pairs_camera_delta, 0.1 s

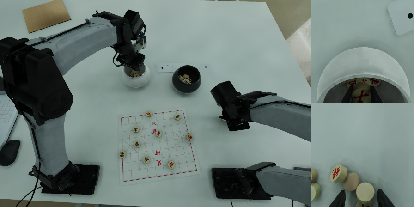R 343 62 547, 56 17 81, 12 95 -29, 45. L -90 -163 601, 10 22 97, 90 41 -18, 25. Camera 561, -1 -40 -92

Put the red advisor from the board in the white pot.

R: rotation rx=+0.1 ry=+0.0 rz=+0.1 grip=+1 | L: position x=+1 y=+9 z=+11 rotation rx=-1.9 ry=-0.9 rz=+0.4 grip=-9
